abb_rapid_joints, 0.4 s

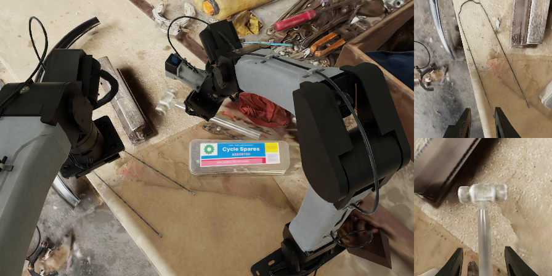R joints -5 99 64 -29 -18 -34, 401 -190 60, 43 28 -86, 55 -84 0, 51. L joints -29 100 90 -69 -8 -30, 326 52 156, 23 2 -97, 2 -100 -2, 29. Camera 22 -8 681, 40 -23 -89, -50 -87 0
T_ROB_R: MoveAbsJ [-4.5,99.3,64.0,-29.2,-18.2,-33.9], vmax, fine, tool0;
T_ROB_R: g_MoveTo 50.7;
T_ROB_L: MoveAbsJ [-29.2,99.5,90.0,-69.3,-7.8,-30.0], vmax, fine, tool0;
T_ROB_L: g_MoveTo 29.4;

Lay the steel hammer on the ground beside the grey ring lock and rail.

T_ROB_R: MoveAbsJ [-4.2,100.0,63.6,-29.0,-19.2,-34.7], vmax, fine, tool0;
T_ROB_R: g_MoveTo 49.5;
T_ROB_L: MoveAbsJ [-29.1,96.9,90.8,-69.8,-9.0,-30.1], vmax, fine, tool0;
T_ROB_L: g_MoveTo 29.9;
